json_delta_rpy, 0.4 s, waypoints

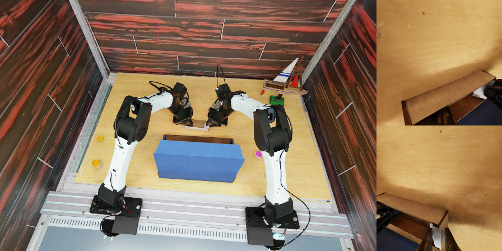R 416 -57 27, 2 44 -90, -7 -90 -44, 16. L 422 34 15, -1 -54 -84, 2 -84 54, 0. Camera -159 16 883, 55 3 -84, 7 -100 1

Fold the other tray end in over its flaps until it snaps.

{"right": {"position": {"x": -3.8, "y": -1.9, "z": -3.6}, "rotation": {"roll": -9.8, "pitch": 1.0, "yaw": 1.3}, "grip": 0.15}, "left": {"position": {"x": -12.2, "y": 6.4, "z": -26.5}, "rotation": {"roll": 3.5, "pitch": 2.9, "yaw": 0.1}}}
